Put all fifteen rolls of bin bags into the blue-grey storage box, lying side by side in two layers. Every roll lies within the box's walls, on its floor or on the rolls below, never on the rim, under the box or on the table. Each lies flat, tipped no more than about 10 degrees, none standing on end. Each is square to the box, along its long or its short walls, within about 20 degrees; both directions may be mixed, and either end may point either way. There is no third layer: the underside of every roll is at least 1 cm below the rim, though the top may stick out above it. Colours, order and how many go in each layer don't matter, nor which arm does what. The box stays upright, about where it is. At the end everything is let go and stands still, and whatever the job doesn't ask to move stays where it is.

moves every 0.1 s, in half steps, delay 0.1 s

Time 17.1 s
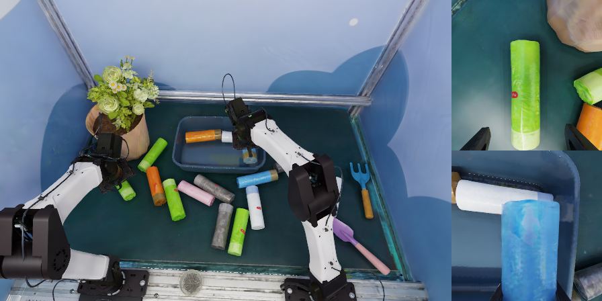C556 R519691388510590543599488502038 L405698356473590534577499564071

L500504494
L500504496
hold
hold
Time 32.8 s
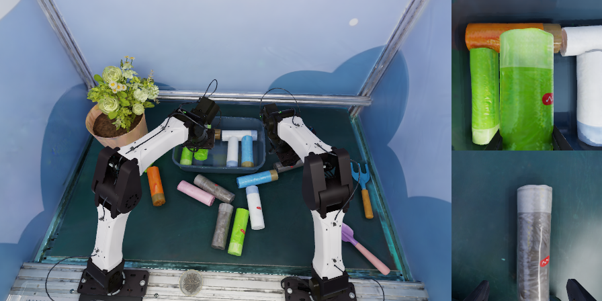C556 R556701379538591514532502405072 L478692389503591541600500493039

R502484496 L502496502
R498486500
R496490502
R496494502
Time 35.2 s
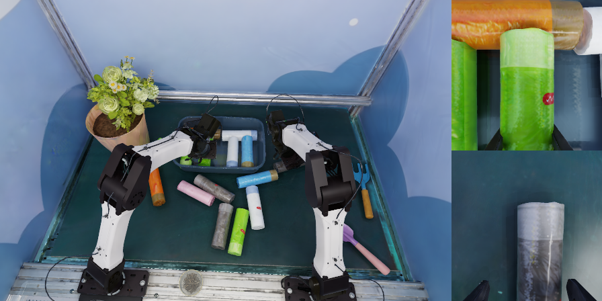C556 R563710382540590519532506405068 L480711391505590544600498493039

R509538487490500501464 L495532486494496504490
R506520492492500500472 L495532486494498504490
R500464496498500502486 L493528486494498504514
R500426496498500502490 L491520488494498504510
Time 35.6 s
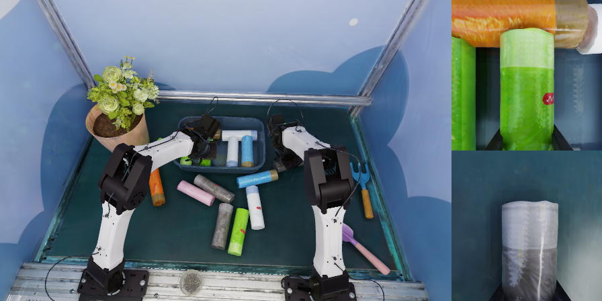C556 R564714381540590515532502405038 L479712391504590543600498494041

R480380499498490500491 L494478494498498502506
R460342506502482502491 L496444496
R408338509506458500490 L487402489498498502500
R366348506506438500490 L483362483502496502500
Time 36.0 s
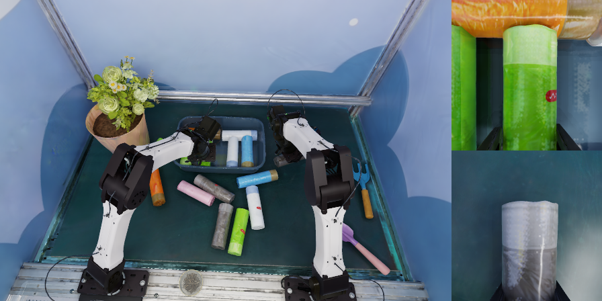C556 R562703383540590515536500407037 L479713390502591541600500495049

R328390502504420496490 L447362449502486500500
R320426507502412496490 L413374419502478500500
R324452512502412496490 L379416389500468500500
R327468522504410496490 L361456378498462502500
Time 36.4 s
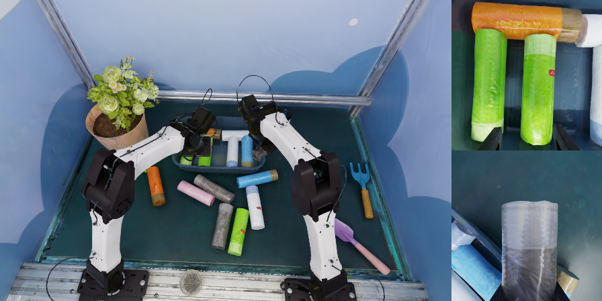C556 R535689385532589532569501428037 L473696383501590543600499501049

R323490528504410498490 L353488378498458502507
R321508531504410498490 L355496386500458500507
R329512530506416502490 L374504403506462498520
R343506529508424504490 L389512416508464498516
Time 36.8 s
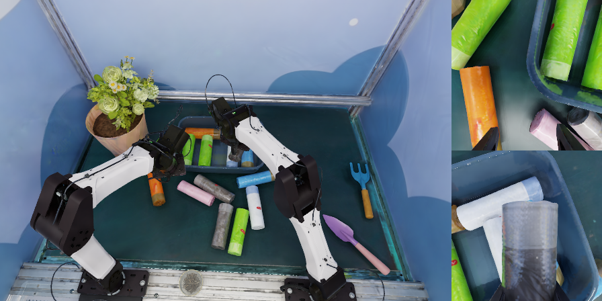C556 R510690388518589542594497465037 L450696361491592538598502520059

R387494523508446506490 L425514444508474498509
R423484519510462507490 L450510467506482500500
R455478513508478508490 L477496491508490498500
R469476512508488508490 L486490499508494498500
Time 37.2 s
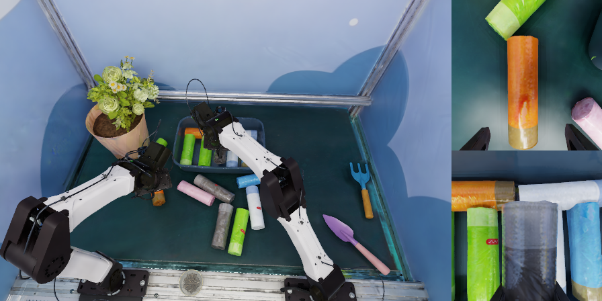C556 R495693389507589545600496491037 L438700352486592537595501533071

R475476510507492510490 L490484501506496500500
R475476510507494510490 L490484501
R475476510507496510490 L490486499
R477476509509498510490 L490486499
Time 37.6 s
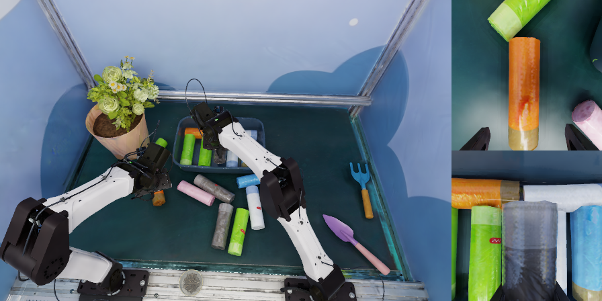C556 R494693389506589546600496494037 L437700352486591539594500534071

R480480507506498508490 L492488496
R488490505504498506490 L494492496
R492492502 L496498494
R494492502 L496502494
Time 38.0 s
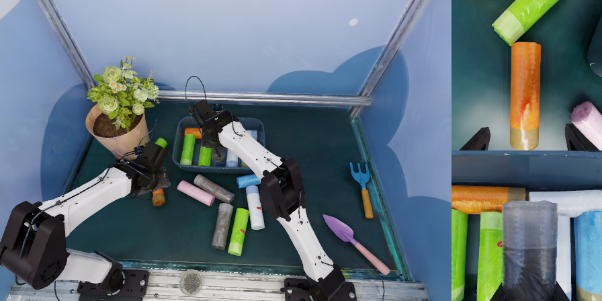C556 R492691391503588548600499495037 L437698352486590540594499535071

R498494500 L498502496
R500494498
R502494498
R502496498
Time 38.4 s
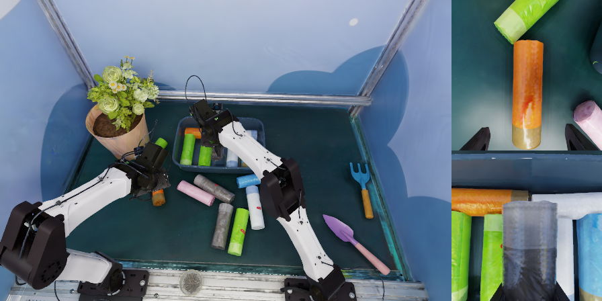C556 R492691391502587548600500495037 L436698352485591540594500535071

R502496498
R502496498
R502496498
R502496498
R502494498
R502494498
R500492498
R500490500
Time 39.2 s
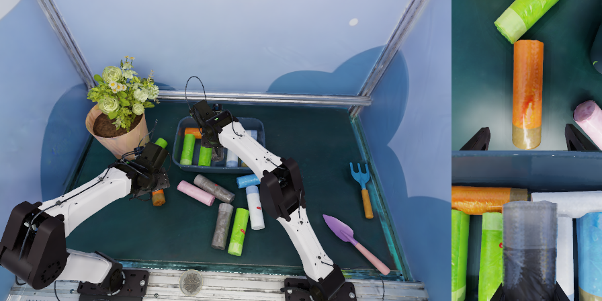C556 R492692391503588548600500495037 L436698351485591540594500535071

R500488500
R500490500
R498494500
hold
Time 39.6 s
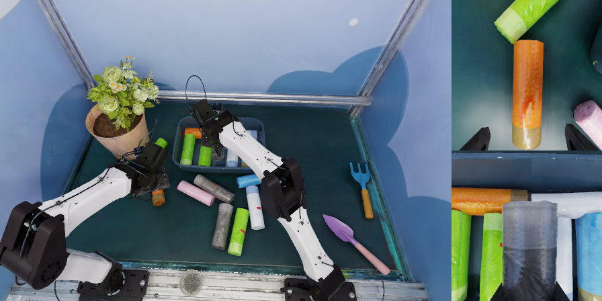C556 R492690391502587548600500495037 L436698351485591540594500535071

R500504500
R500504500
R500514502494500500490 L498510504
R500522502490500501490 L497518510500504500500
R500548502488500499490 L493548522
R498584502484500499490 L492576533500508500500
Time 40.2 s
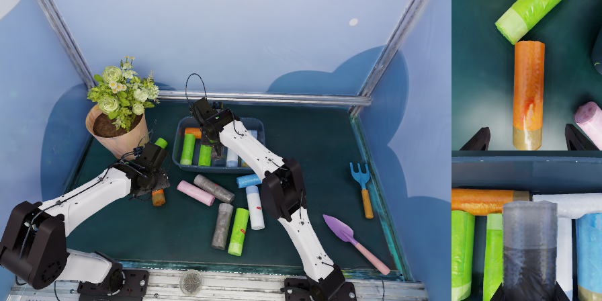C556 R491688391500587549600502496037 L435699352485590540594500535071

R500624498482500495490 L496592536498508500500
R502644500484502495490 L500588540500508498500
R504642502488502495490 L510556537506508494500
R500624508492502498490 L514532531508508494500
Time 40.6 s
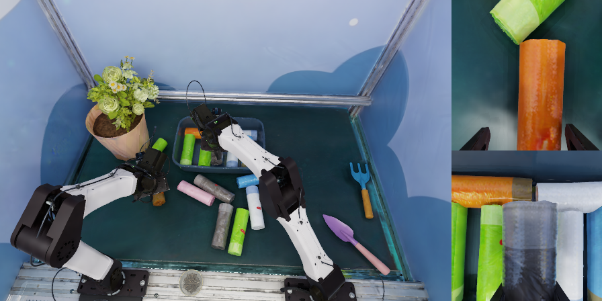C556 R491699390501590544600501497037 L432712355483591537593503535071

R499592522 L513514521506508494500
R500572534 L513510515502506496500
R504564534 L508514506498506498500
R508558530 L508514502498506498500
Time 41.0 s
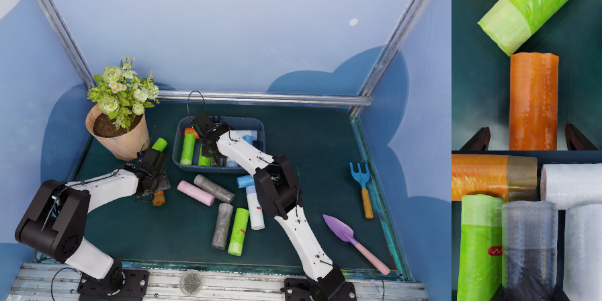C556 R490708391501590543600501497037 L433714358485590541594500535071

R507546520 L508514502498506498484
R507540512 L508514502496506498484
R507538512 L506508500496504498463
R507538510 L504498498498502498471
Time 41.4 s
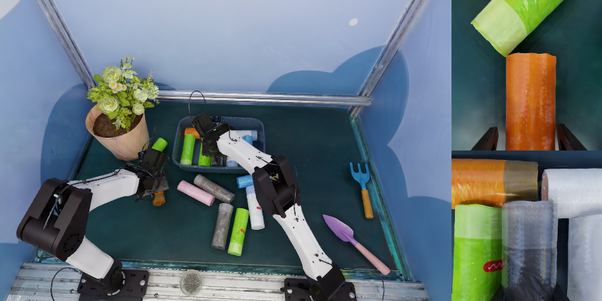C556 R490710393500590544600502496037 L434715358486590541594500533049

R508538508 L506456506498508502486
R508540508496502496490 L511418511498514504490
R510536503496502496514 L533372544499542514490
R508522504496502498510 L553340575501568522490
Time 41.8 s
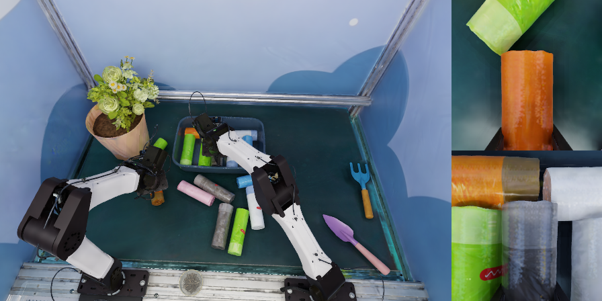C556 R490713394500590543600501496038 L435711359486591538596502529038

R510484497498502498506 L572350596502594532490
R505454490 L576384596499608544490
R525412452494498498500 L581448589497618552490
R543376417492496498500 L583480589501624554490
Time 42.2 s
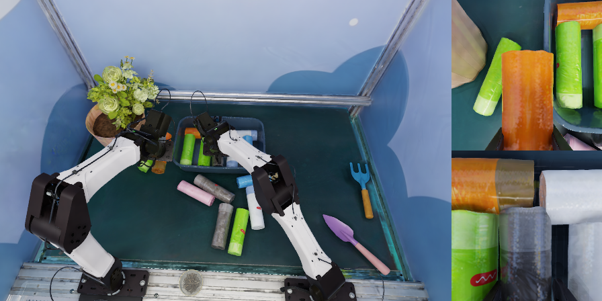C556 R491712395501590543600501496046 L445687379493587549598514489038

R568370370488492499500 L586490599513626549490
R583370345488490501500 L595484613525628543490
R584412333488486503500 L604478626536630532490
R580454333488486503500 L610476636544632525490
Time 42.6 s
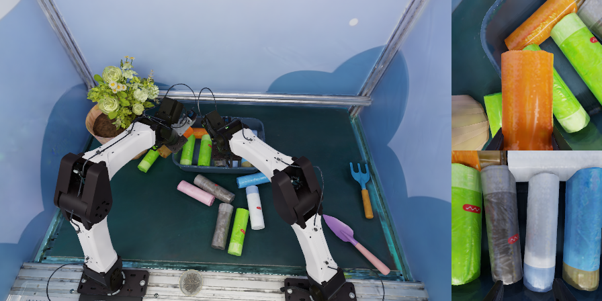C556 R502696377501593537600499498046 L456690393503586550569535436038

R576494335486484501508 L608478630547626517490
R573510339488484503508 L600478626551620511490
R564518358490486505522 L580472597542596504490
R553520375494486504518 L568466570536576498490
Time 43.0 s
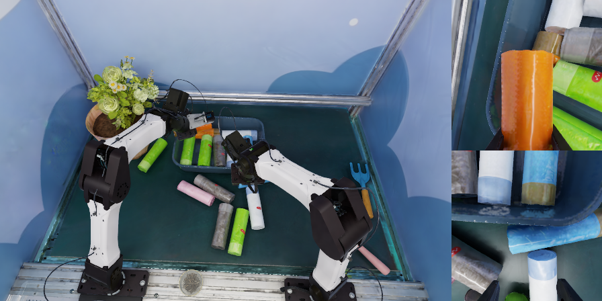C556 R518696351501596528600498503058 L469694411527580554520550416038

R529512414498488506509 L550460539528550494490
R515508441498490504500 L539458522520532493490
R500500470500494504500 L529460514516518491490
R499496478500494504500 L523464515512510491490
